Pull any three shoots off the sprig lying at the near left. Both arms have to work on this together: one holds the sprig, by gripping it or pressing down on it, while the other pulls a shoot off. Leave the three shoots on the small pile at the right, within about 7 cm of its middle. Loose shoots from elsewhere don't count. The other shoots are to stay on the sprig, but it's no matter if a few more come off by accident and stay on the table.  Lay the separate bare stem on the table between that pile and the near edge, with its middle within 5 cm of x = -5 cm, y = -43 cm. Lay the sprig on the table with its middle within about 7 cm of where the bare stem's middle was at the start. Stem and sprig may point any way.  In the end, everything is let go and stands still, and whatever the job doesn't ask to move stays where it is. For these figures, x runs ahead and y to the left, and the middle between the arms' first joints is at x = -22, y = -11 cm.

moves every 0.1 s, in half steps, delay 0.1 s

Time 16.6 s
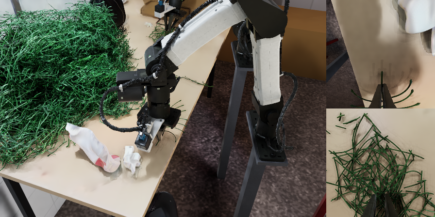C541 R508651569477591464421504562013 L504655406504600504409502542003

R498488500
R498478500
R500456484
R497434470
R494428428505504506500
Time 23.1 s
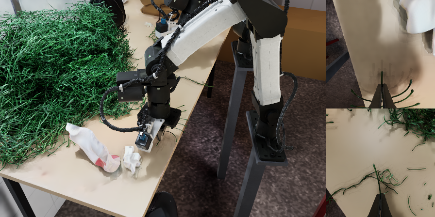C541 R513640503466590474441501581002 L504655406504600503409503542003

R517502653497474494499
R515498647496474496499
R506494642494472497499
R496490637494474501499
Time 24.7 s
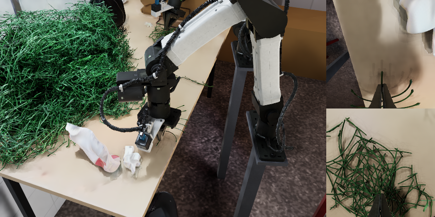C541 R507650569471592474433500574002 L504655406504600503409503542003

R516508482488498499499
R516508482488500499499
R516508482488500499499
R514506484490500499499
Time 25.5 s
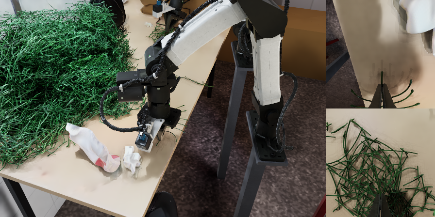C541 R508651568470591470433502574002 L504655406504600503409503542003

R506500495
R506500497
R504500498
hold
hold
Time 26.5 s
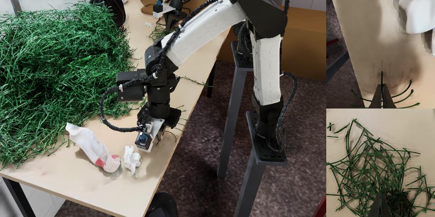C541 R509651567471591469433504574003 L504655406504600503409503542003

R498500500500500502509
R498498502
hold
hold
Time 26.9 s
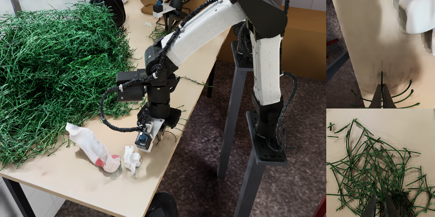C541 R509651567471591469433504574013 L504655406504600503409503542003

R498488502
R498476502
R500454482
R500432466
R499426420
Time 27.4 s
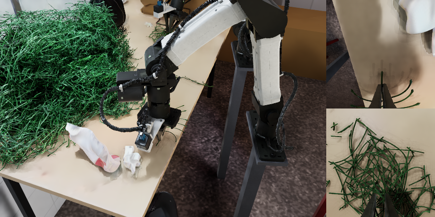C541 R510650566473591468433506574013 L504655406504600503409503542003

R500432379505504506500
R508460340502510502500
R517488333500516496500
R508500342502524498500
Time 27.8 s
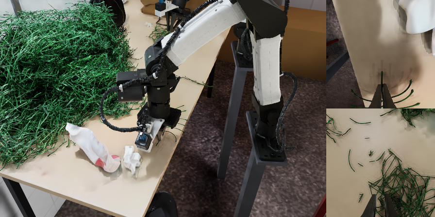C541 R511642548472590467429504570013 L504655406504600503409503542003

R497500349504530504500
R489498350505534507500
R483494351505538511500
R477494350504540514500
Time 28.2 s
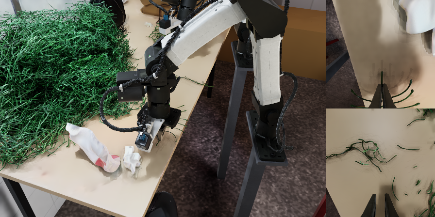C541 R517644517479592467428509569013 L504655406504600503409503542003

R475492350502542516500
R472494346500542514500
R466494341500542514500
R455482334496540521500
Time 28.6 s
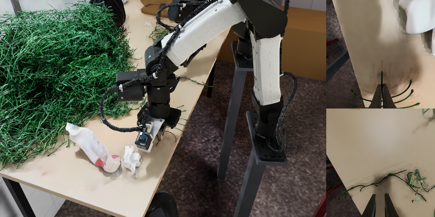C541 R522646490480594471432508573013 L504655406504600503409503542003

R452476328493538523500
R456480344491536523500
R462488359490534521500
R465498387492530519500
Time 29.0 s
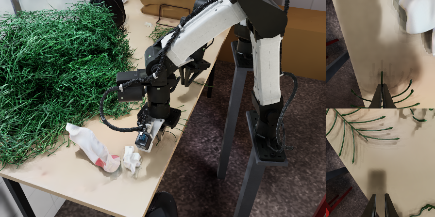C541 R522648463477594475437505578013 L504655406504600503409503542003

R467504403492526517500
R466512429492520517500
R466518450490516517500
R466516466490514517500
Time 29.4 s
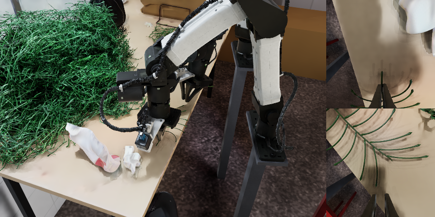C541 R522653449474594478443504582013 L504655406504600503409503542003

R466514470490512517500
R471510475492510517500
R476508481494508515500
R478504484496508515500
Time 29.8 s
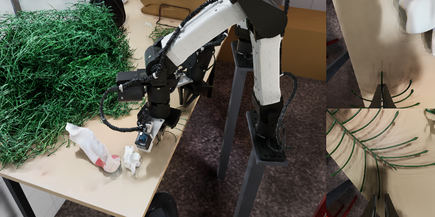C541 R521656446472593477445505583013 L504655406504600503409503542003

R483502488495508513500
R483502490497508512500
R483502490497508512500
R483502492497508512500
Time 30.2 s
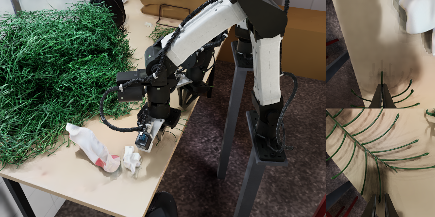C541 R520657445471593476445505584013 L504655406504600503409503542003

R487502493497506510500
R489500495499504508500
R492498497
R496498496
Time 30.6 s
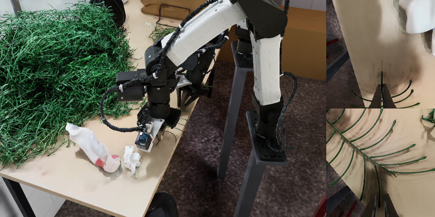C541 R519657445467591476447503585013 L504655406504600503409503542003

hold
hold
hold
R500500500500500498487
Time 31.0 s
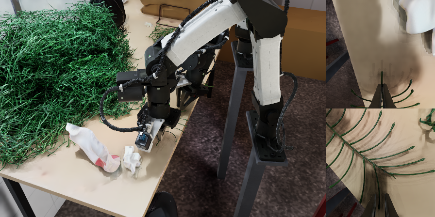C541 R518657444465591476448502585013 L504655406504600503409503542003

R500500500500500498487
hold
hold
hold
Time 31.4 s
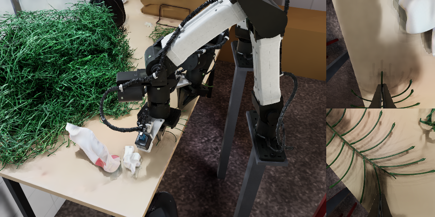C541 R518657444465591476448502585002 L504655406504600503409502542003

hold
R507498505
R513496511
R522496520
R529494529
R537488538
R539480542
R533454546
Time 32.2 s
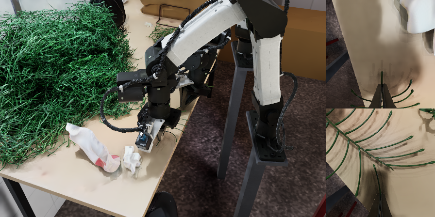C541 R521659448466591477448502585002 L504656406504600503409502542003

R530432555
R517412579
R505406598
R494424638
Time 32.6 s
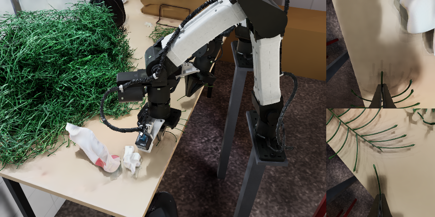C541 R524650455465591476449503586002 L504656406504600503409502542003

R491446668504494498499
R497472686506490495499
R501486683506486495499
R502492675502482498499
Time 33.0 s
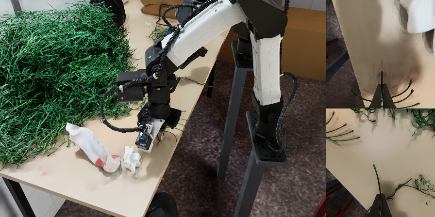C541 R520642478463590477455504589002 L504656406504600503409502542003

R503494669502478498499
R502492663500474498499
R502492655498472500499
R505494650498468500499
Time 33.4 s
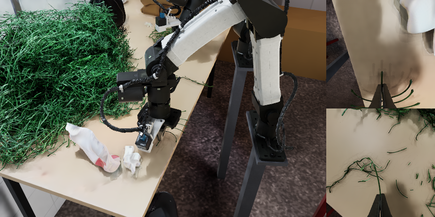C541 R515641514463591482460502592002 L504656406504600503409502542003

R502492645496468502499
R494490640496466502499
R482484639495468507499
R480488623495468509499
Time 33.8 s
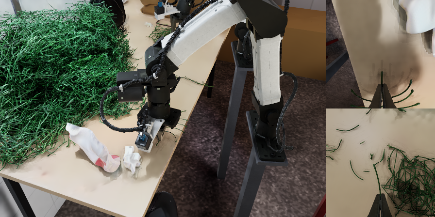C541 R514642544467593482460504591002 L504655406504600503409502542003

R484494605495470511499
R489512566495472509499
R493522541495476509499
R495526513495480509499
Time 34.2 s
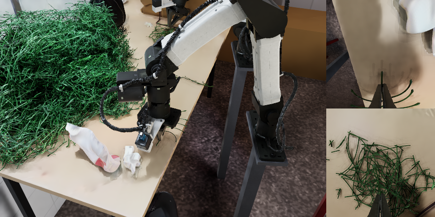C541 R511645564467592480455503589002 L504655406504600503409502542003

R490524501495484511499
R488514497497488512499
R493512493497492510499
R499506488495494507499
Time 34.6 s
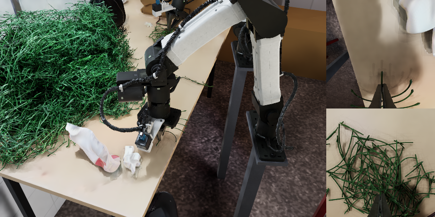C541 R511650567469592478450504587002 L504655406504600503409502542003

R503504488495494507499
R503500488493494505499
R504500485493494505499
R504500485493494505499
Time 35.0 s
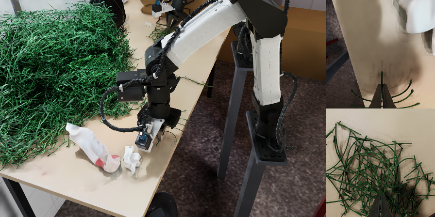C541 R510651567467592479450502587002 L504655406504600503409502542003

R504500485493494505499
R505500487494494505499
R503498492496496502499
R501498494
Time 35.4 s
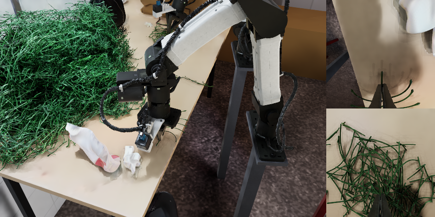C541 R511651566467591476448504586002 L504655406504600503409502542003

R502496496
hold
hold
hold
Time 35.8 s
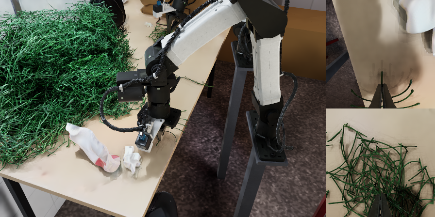C541 R511651565466591475447504585002 L504655406504600503409502542003

R500498502500500500529
R500498502500500500529
R500498502502500500520
hold
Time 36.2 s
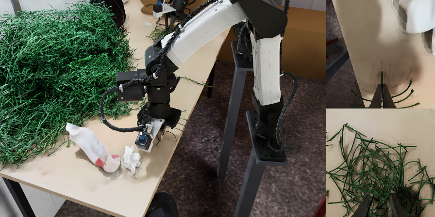C541 R511651565466591475447504585029 L504655406504600503409502542003

hold
hold
R500486502
R500474502
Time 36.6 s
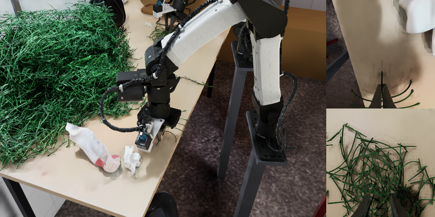C541 R511651565466591475447504585030 L504655406504600503409502542003

R504452481500508500500
R506432463502514500500
R513430420502530496500
R522448377499544490500
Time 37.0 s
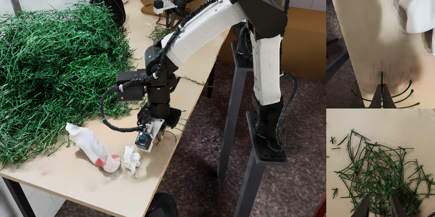C541 R511647564465590476449503586030 L504655406504600503409502542003

R540482342496562482500
R544500340496578478500
R541506348498594480500
R534504359500606482500
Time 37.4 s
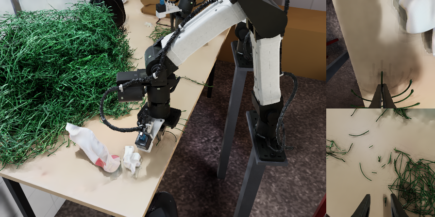C541 R517639532466592481462505592030 L504655406504600503409502542003

R531504368502614484500
R533504365504620485500
R526504372507620489500
R514498378507618493500
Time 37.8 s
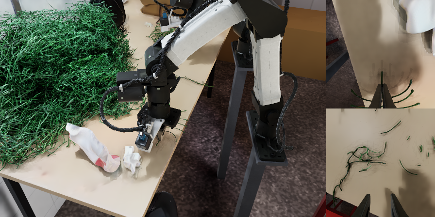C541 R524641506472596491495508600030 L504655406504600503409502542003

R506500397508610499500
R505506419508600501500
R501518458510578503500
R498526482511558505500
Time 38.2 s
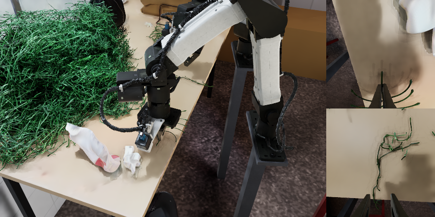C541 R527642485477597501531507595030 L504655406504600503409502542003

R494526501511538507500
R488526503509524509500
R487520506509516509500
R487520506509510509500
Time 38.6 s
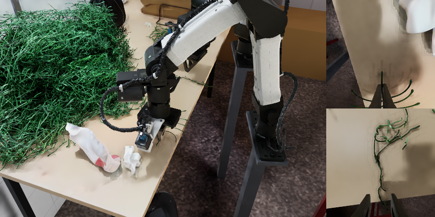C541 R528646481480598507550505586030 L504655406504600503409502542003

R489518507511508507500
R491516509511506507500
R491512509511506507500
R491512509511504507500
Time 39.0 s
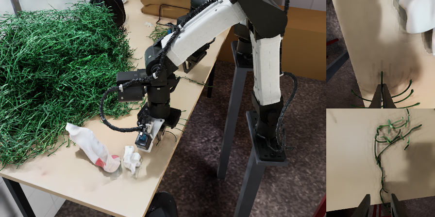C541 R527647481479598506553506585030 L504655406504600503409502542003

R491512509511504507500
R493510509509504505500
R495506507507504505500
R496502504
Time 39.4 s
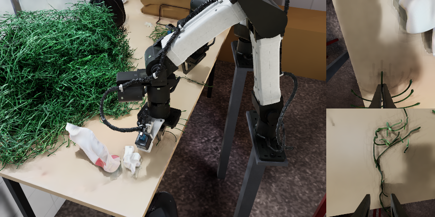C541 R526649481477597510554504584030 L504655406504600503409502542003

hold
hold
hold
hold
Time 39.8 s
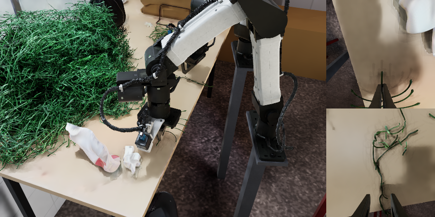C541 R526649482475596512554504584030 L504655406504600503409502542003

R506512499
R510522497
R509536495
R505544493
R499540492
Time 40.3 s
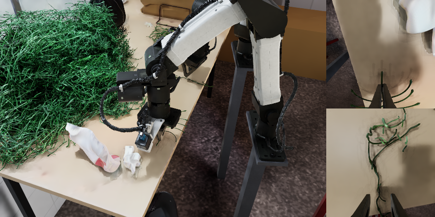C541 R528653482477596513554502584030 L504655406504600503409502542003

R495532493
R493518491
R493512491
R495504493
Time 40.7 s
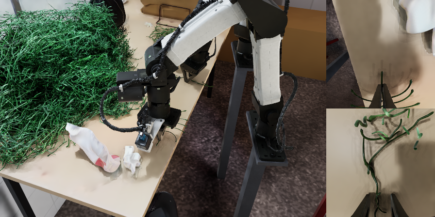C541 R528658482477596513554502584030 L504655406504600503409502542003

R495504494
R498504496
R498504496
R500504496
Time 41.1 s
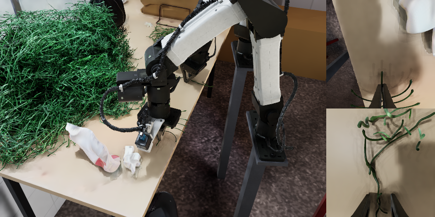C541 R528658482476596513554502584030 L504655406504600503409502542003

R500504496
R500504498
R500504498
R500504498498500498471
R500504498498500498471
R504504500500500498488
R504504502
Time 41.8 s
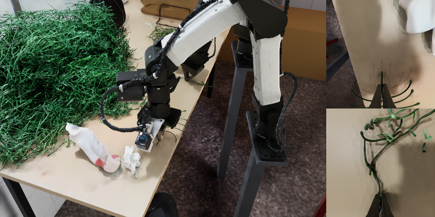C541 R527658481474596512554504584004 L504655406504600503409502542003

R504504502
R504504502
R504492502
R504482502
R507452505 L504490502
R507420509 L510478499
R511396543500502496497 L524456517
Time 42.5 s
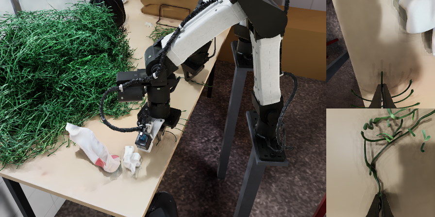C541 R527658481476596513554503584004 L504655406505600503409503542003

R510378571496504500497 L534436536
R517394613496518502497 L541434578500504502498
R528422638500528500497 L547446611
R544460656505542493497 L549470633500502496498
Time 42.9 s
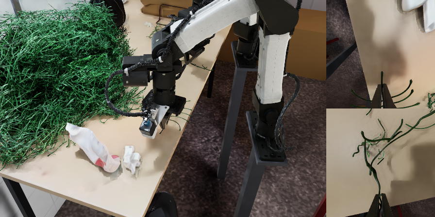C541 R527644492474596511562508578004 L507647414502600503411501545003

R548480660505554491497 L550488635499498494498
R546484654503566494497 L547498633499494494498
R541482650502574496497 L541498630500492496498
R541484644500580498497 L535500631500490498498
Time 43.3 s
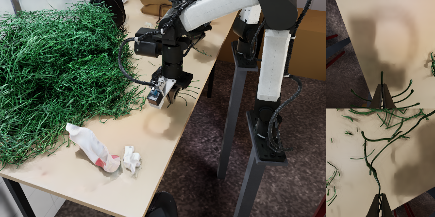C541 R531643517483596520584504554004 L513645437503600503414502552003

R540490642500584500497 L529502634500490498498
R540504624500580500497 L527516628498490496498
R534512607500574502497 L528524620495490494498
R521528574500562504497 L521536598495488494498
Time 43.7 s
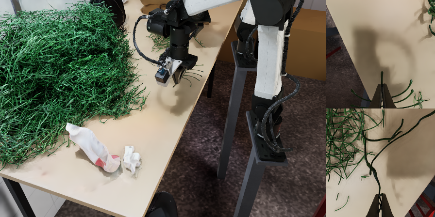C541 R534645539496597526600502509004 L518644460502600504416500554003

R508542551502554504497 L515544579496488496498
R499544526503536506497 L507554545498488496498
R492538515503524508497 L497560529500490500498
R487526512503514512497 L490554517500492502498
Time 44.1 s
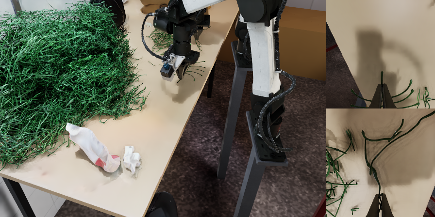C541 R537652547505597525599499485004 L521649471505600501415503552003

R487518510503510510497 L493554509
R487510508503506510497 L500550502
R489504507503504508497 L504544498
R491498507503504506497 L506534497
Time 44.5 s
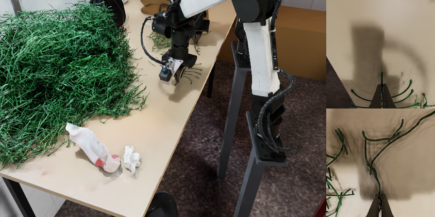C541 R536657547505597525598501480004 L519654474503600503413501550003

R494498505503504506497 L506530497
R493498505503504506497 L507528495
R494498505503504506497 L507528495
R493498507503504506497 L509528493496500496498
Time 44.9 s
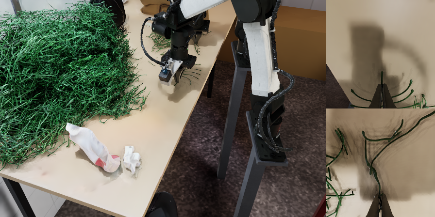C541 R536658547505597525598501480004 L519654474502600504413500549003

R494498505503504506497 L509528493496500496498
R493498505503504506497 L507524495
R493498505503504506497 L504514498
R493496505503504506497 L500504502
